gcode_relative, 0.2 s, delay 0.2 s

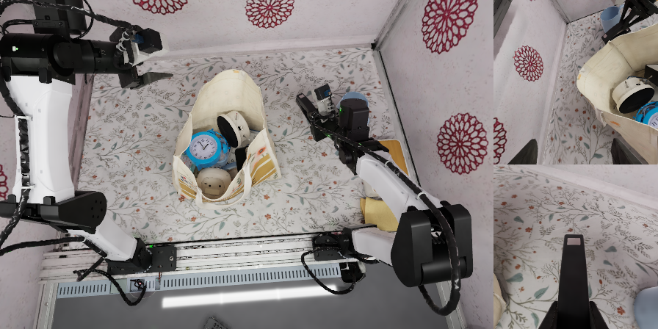R 384 -236 148, 77 27 -57, 37 -93 6, 23. L 402 144 390, 40 -71 -58, -88 -11 -47, 61. Camera -9 -17 845, 33 -1 -94, -7 -100 -1

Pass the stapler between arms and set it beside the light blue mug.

T1 G91 G1 X-2.9 Y-7.0 Z-27.6 A1.0 B1.0 C-3.5 S0.0
T2 G91 G1 X0.2 Y-0.2 Z-0.3 A0.0 B0.0 C0.0 S62.0
